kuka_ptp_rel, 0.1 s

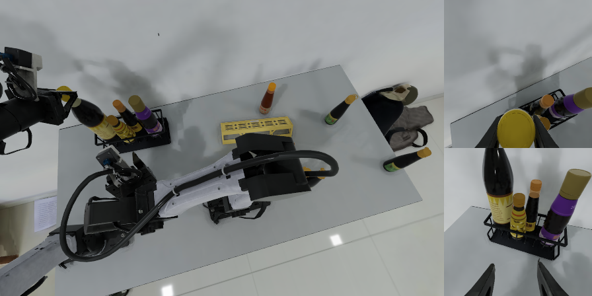R joints 87 74 43 -20 63 47, 168 44 187, 91 23 -35, 25 -97 2, 45. L joints -11 65 67 -38 13 9, 330 129 297, 74 -36 -57, -44 -90 0, 32. Camera -66 -165 715, 36 -9 -93, -26 -97 -1

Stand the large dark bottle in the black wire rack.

R: GRIP(45.2)
L: PTP_REL {A1 0.00, A2 -0.04, A3 -0.60, A4 0.51, A5 0.00, A6 0.00}
L: GRIP(0.0)
